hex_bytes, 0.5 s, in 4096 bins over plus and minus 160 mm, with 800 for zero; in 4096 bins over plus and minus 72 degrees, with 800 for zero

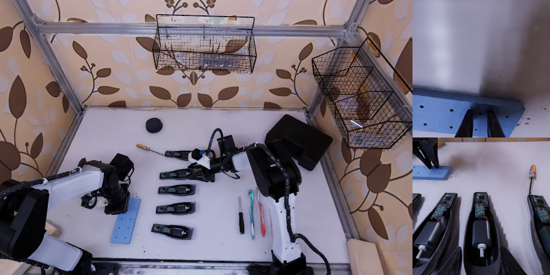R -59 831 509, -91 42 -1, 0 2 100, 41. L -297 838 362, 0 100 0, -10 0 100, 13. Camera 862, 0 77 64, 100 0 0

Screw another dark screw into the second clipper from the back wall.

8008008008008008009D18027FB7C580D803807FFF
